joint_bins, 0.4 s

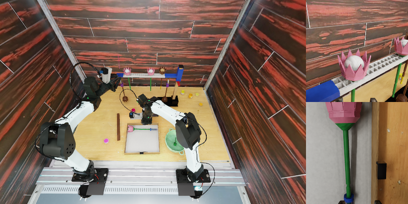R joints 41 116 98 -61 -8 -50, 313 -2 103, 5 23 -97, 100 2 5, 28. L joints -6 94 71 24 30 -1, 498 168 345, 81 -59 1, -59 -81 1, 26. Camera -112 -47 859, 63 -2 -78, 0 -100 2

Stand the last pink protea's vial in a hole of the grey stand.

128 127 127 129 129 128 78 128 128 128 128 128 128 75
